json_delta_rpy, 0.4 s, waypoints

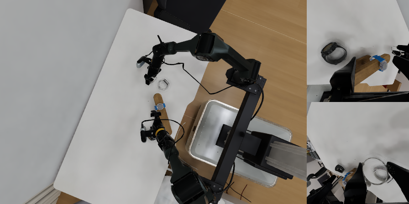R 434 -138 69, 3 55 -83, -17 -82 -55, 68. L 324 79 118, 40 -30 -87, 41 -79 45, 99. Camera 343 37 1107, 2 -5 -100, -92 -38 0

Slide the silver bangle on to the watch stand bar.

{"right": {"position": {"x": -22.0, "y": 14.5, "z": 12.7}, "rotation": {"roll": 14.6, "pitch": 24.6, "yaw": -14.8}, "grip": 0.27}, "left": {"position": {"x": -17.8, "y": 56.0, "z": -6.6}, "rotation": {"roll": -5.0, "pitch": 38.1, "yaw": 22.0}, "grip": 1.00}}
